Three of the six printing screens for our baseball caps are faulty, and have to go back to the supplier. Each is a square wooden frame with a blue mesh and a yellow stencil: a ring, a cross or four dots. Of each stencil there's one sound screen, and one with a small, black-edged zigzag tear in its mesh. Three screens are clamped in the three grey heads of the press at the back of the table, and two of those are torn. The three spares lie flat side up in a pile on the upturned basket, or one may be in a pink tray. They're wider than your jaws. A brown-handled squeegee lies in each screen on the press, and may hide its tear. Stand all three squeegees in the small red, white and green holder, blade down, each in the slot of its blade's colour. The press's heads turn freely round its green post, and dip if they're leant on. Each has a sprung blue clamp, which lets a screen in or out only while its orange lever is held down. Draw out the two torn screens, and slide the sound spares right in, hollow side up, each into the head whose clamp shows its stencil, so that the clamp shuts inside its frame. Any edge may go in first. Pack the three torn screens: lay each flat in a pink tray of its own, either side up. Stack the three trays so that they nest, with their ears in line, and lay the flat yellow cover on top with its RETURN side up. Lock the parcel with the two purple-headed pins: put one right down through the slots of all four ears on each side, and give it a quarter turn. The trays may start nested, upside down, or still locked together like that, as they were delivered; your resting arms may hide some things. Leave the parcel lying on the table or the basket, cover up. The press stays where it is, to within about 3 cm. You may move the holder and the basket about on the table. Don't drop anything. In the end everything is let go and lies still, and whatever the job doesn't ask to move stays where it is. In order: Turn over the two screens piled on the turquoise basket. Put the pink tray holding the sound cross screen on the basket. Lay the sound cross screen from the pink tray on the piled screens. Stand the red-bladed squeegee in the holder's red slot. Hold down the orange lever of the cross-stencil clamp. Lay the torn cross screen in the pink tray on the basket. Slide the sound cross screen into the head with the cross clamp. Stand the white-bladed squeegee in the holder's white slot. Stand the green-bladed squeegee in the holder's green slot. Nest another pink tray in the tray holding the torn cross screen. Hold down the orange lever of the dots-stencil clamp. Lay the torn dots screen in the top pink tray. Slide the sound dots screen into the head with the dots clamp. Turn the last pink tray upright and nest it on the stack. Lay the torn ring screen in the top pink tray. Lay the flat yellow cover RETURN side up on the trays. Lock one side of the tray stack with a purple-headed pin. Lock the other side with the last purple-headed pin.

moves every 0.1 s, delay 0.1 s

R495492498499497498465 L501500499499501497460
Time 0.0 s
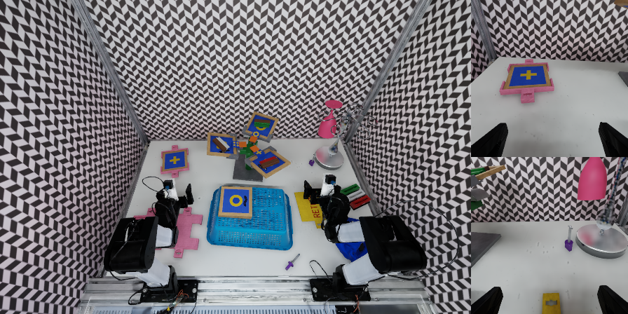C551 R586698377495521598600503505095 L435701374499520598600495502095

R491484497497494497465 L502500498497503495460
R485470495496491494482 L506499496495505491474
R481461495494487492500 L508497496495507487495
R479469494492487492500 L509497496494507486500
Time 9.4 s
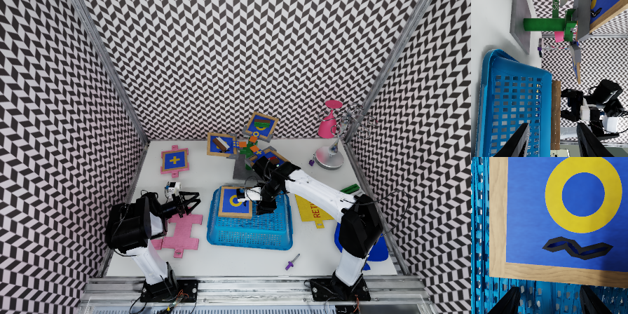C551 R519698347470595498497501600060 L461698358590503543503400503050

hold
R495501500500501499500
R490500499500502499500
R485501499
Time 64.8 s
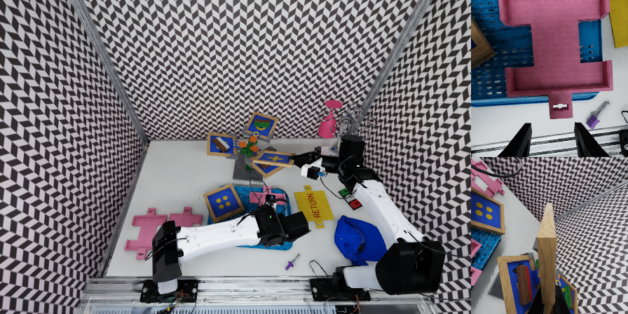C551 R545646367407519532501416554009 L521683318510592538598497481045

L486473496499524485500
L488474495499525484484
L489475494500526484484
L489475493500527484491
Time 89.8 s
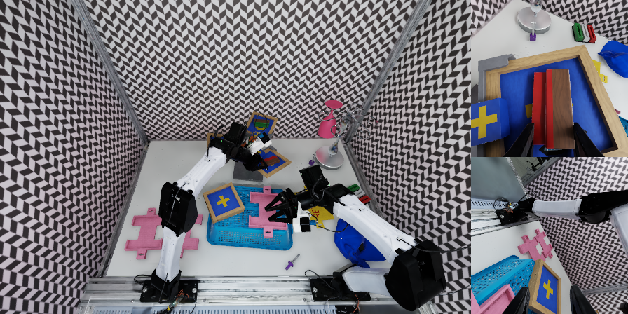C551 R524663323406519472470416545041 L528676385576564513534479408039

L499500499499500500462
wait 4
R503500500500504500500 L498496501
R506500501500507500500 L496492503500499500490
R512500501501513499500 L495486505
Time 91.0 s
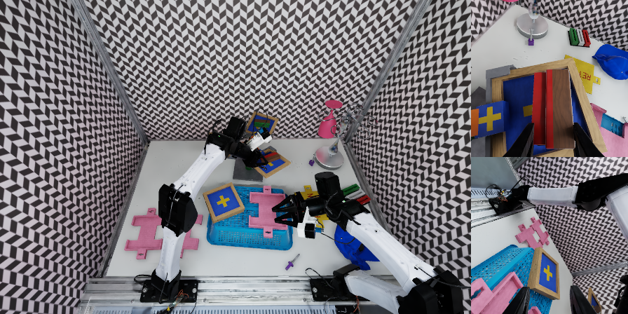C551 R531663323402521493479415547041 L527664383577562514533479408039

R516501507500520498500 L504488473491501506490
R514501508500519498500 L506495466488502508490
R510502507499514498500 L504501476490500507490
R511502506499514498500 L502503477491499508490
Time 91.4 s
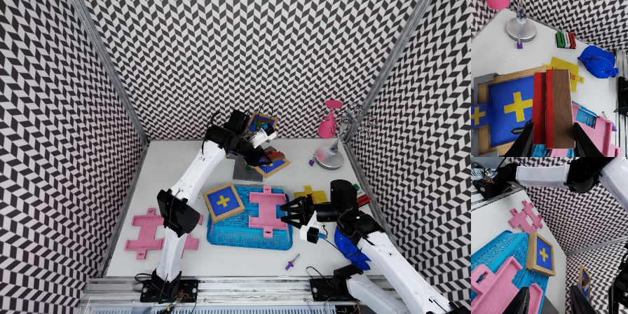C551 R535662324403522511486414549041 L530654372576565507529476407039

R512503506500514498500 L501509473489498509490
R515504504500516498500 L502505467489499509490
R512504503500513499500 L503501474493499507490
R512505504499513499500 L501502474495498506490
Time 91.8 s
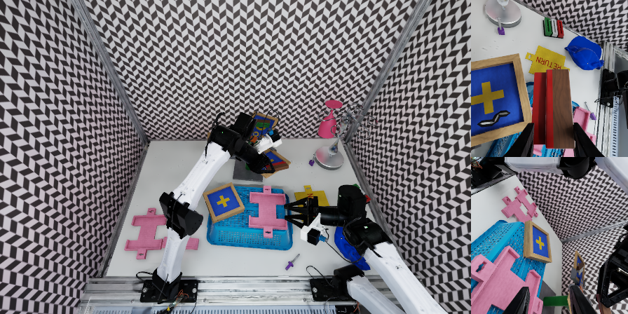C551 R539661325406523524491413548041 L532656361571570496528466410039

R513506505498514498500 L500506472496498506490
R515506505498516498500 L500511467495498507490
R512506504499513498500 L503507478499498504490
R513506504499514498500 L506513483499498503490
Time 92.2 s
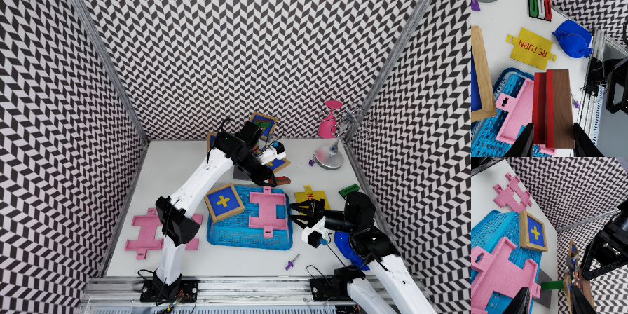C551 R542660325410523536496412547041 L531659348566574487528460413039

R513507504499515498500 L505518487500497503490
R514506503499515499500 L505521486499497504490
R512505503499513499500 L507516490501497503490
R511506506499514499500 L508512495502497501490
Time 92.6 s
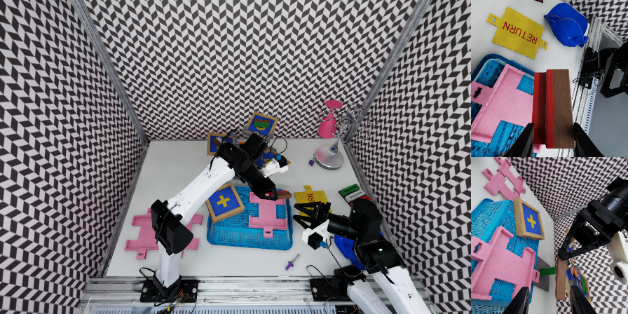C551 R546661325415524546501412547041 L531665340562576483529457415039

R510507508499515498500 L506510499503497500490
R510506508500515499500 L505509501503497500490
R508505507500512499500 L505505504504497500490
R504505508500509500500 L505502507504497500490
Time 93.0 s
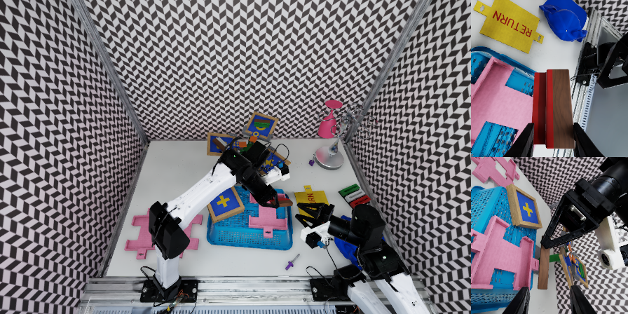C551 R549662327422525558506412547041 L532669335561577480530455416039

R499505508500506500500 L503500510504497500490
R496505508500504500500 L502500510504497500490
R495502510501503501500 L502500510504497500490
R494501511502503501500 L502500510504497500490
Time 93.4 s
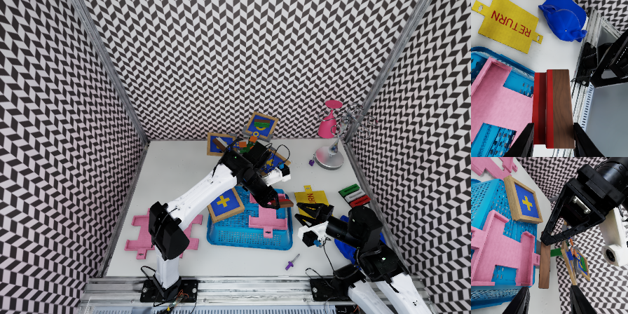C551 R548664328425528560506413549041 L533669335561577481530456416039

R495500510503502501500 L502500509504497500490
R496498506503502501500 L501500506503498500490
R498496505503502502500 L501500504
R498496503503501502500
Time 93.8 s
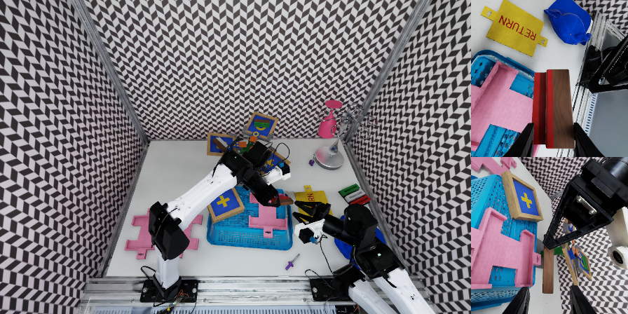C551 R547665330426529561507413549041 L533669338561578485532458415039

R498496503503501502500
R498497502503500502500
R498497502
R499497501
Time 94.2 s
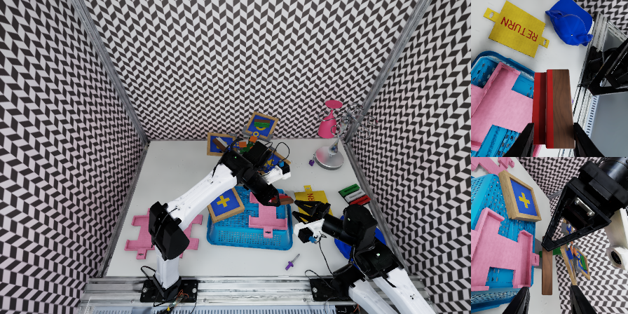C551 R547664330426527562508412548041 L533669338561578486532459415039

R500497500
R500499500
hold
hold
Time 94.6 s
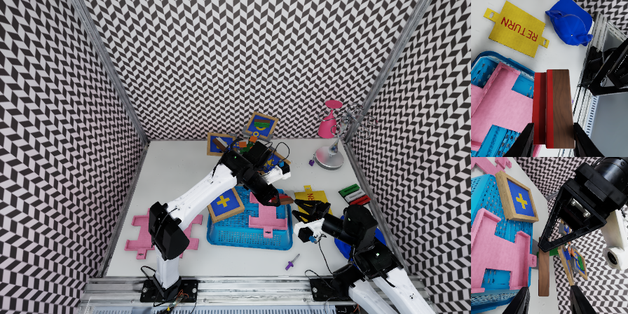C551 R547663331426525562509412546041 L533669338561578486532459415039

hold
R496505502
R491510506499500501500
R488511510
R487509513499501502500
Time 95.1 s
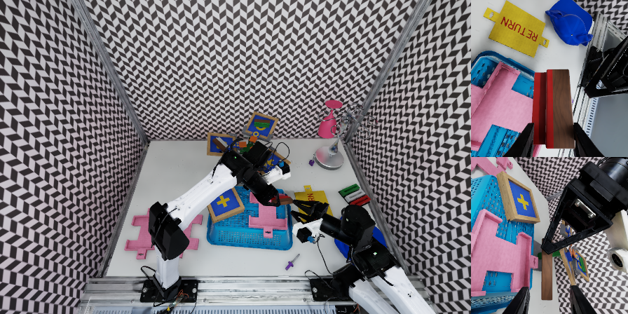C551 R544667331425526560508413548041 L533669338561578486532459415039

R491502512501502502500
R493498511502503502500
R494496510502502502500
R494497510502502501500
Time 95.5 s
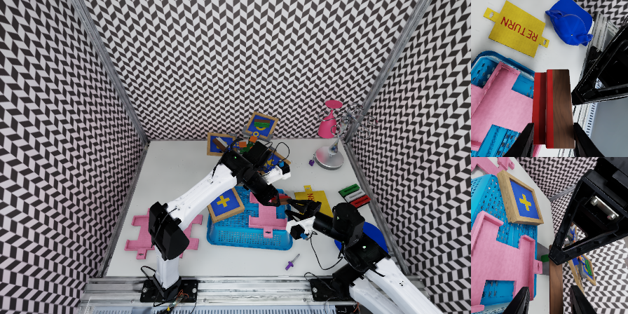C551 R541668334424526560509413549041 L533669338561578486532459415039

R495499508
R494499507
R494499507
R495500507
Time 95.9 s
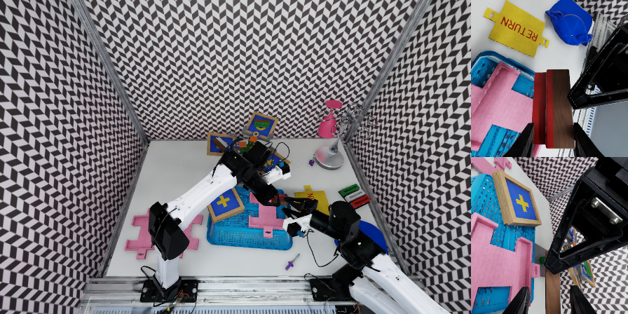C551 R539668336424525560509413548041 L533669338561578486532459415039

R497499506
R499498504
R500498502
R500498502
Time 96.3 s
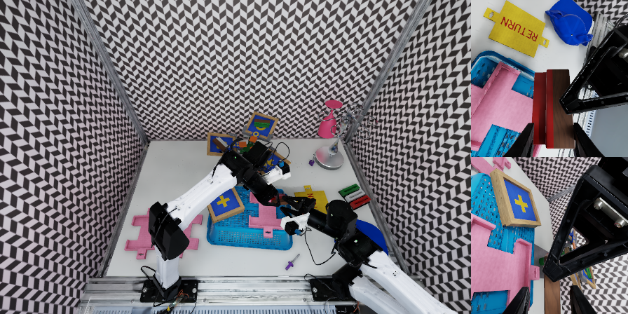C551 R538669337425525561510413548041 L533669338561578486532459415039

hold
hold
R500499501500501500460
R500500501500501500460
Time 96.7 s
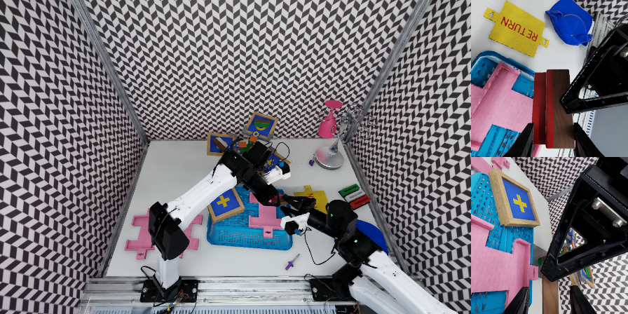C551 R538669337425525561510413548019 L533669338561578486532459415039

R500499501500500500481
R500500501500500500487
R500500501500500500487
R500500501500500500487
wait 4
L501499500500500499522
L501500500500500499522
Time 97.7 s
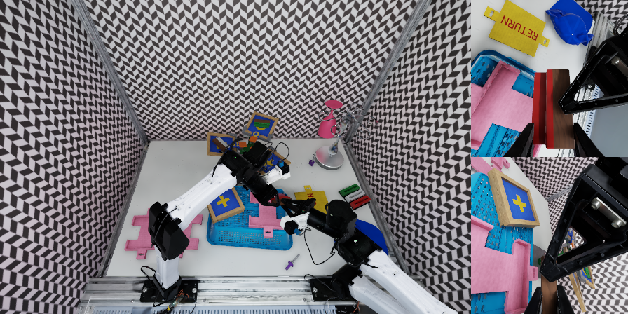C551 R538668337425525561510413548014 L533669338561578486533459415039

L501500500500500499520
R500498499
R501497498
R501497499
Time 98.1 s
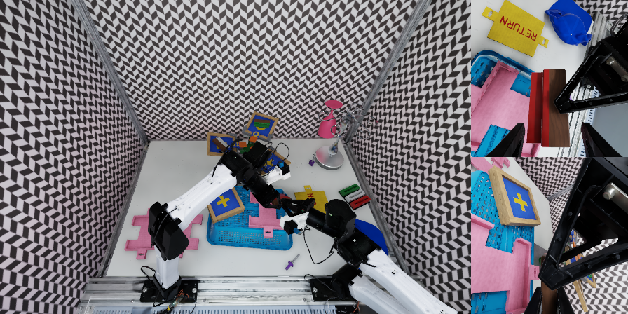C551 R538669338425526561510413548014 L533669338562577485532458415059

R505498501499504502490 L495494503
R509499503498507503490 L490489504
R518498505496512506490 L483481505
R525499507494517509490 L477472507
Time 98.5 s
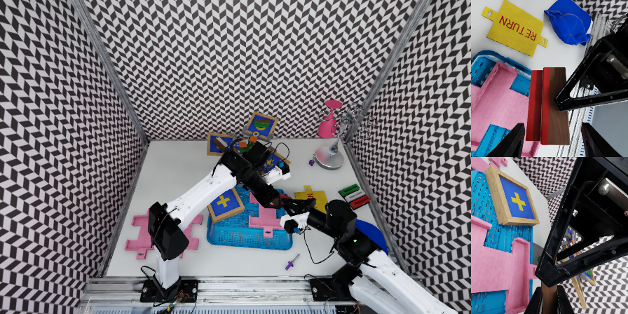C551 R539668338426524563513413548014 L533668337562577485532458415059

R530502509492521511490 L476472507
R532504510490523512490 L477477504
R533506511489524512490 L484489499499501502500
R535505512490525513490 L489496498498501503500
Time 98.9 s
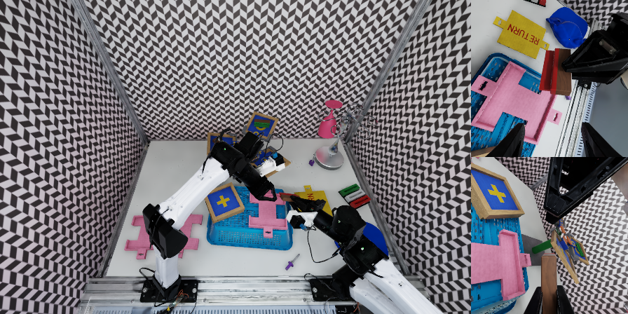C551 R548665340438518576534419547014 L527659340563576487532459415059

R535508512489525512490 L493500499499501502500
R536508512489525513490 L495499501
R537507511489525513490 L496500502
R537506511490526513490 L496500502
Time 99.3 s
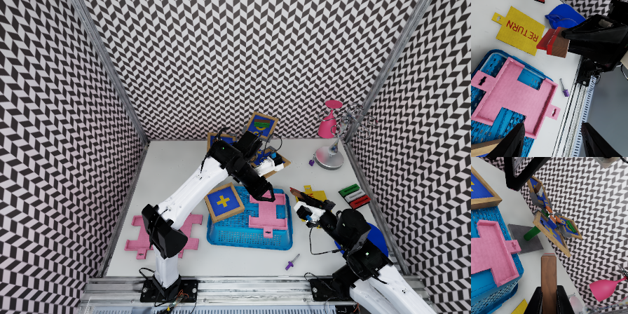C551 R557666343454519587554428544014 L526659339562577486532458415059

R537506510490525513490 L496499502
R537504509491525514490 L498499502
R538502509492526514490
R536499508493526514490
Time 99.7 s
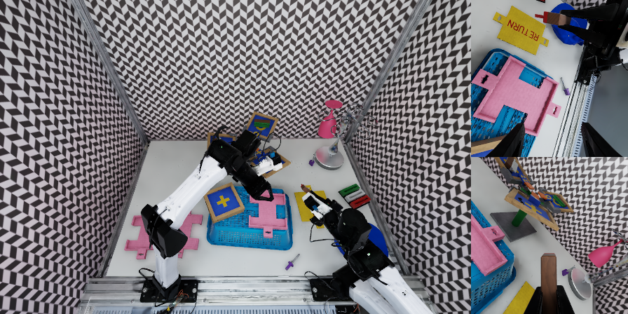C551 R567669346473524593572440536014 L525658339562577486532459415059

R536498508494526514490 L501503501
R537498509494526514490 L501503501
R538501509493526514490 L501503501
R537502508493526514490 L501503501
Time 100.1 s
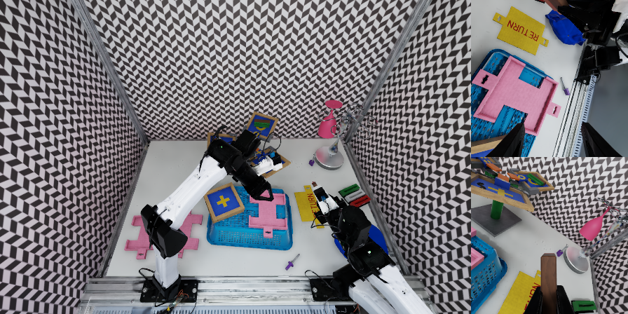C551 R576670349492529596585452521014 L525658339562577486532459415059

R535503507494525514490 L501503501
R535504507494525514490 L501503501
R535506506494525514490 L501503501
R535506506494525514490 L501503501
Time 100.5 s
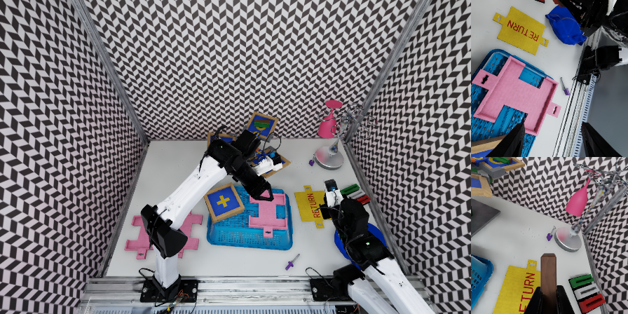C551 R586673351511537592594465503014 L525658339562577486532459415059

R534506506495525514490 L501503501
R534507506495525514490 L501502501
R533508505495524514490
R533509505495524513490
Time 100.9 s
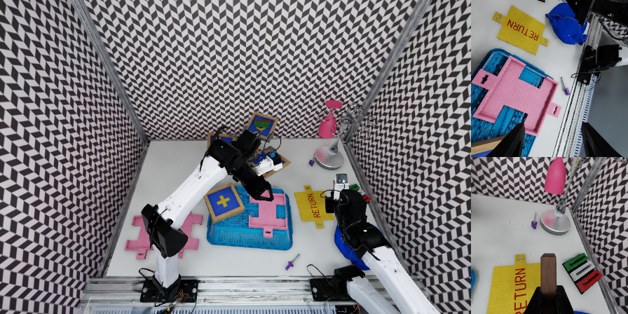C551 R596677354527546584596477482014 L525659339562577486532458415059

R533510504495524513490
R532511504495524513490
R532512504495524513490
R532512503495524513490
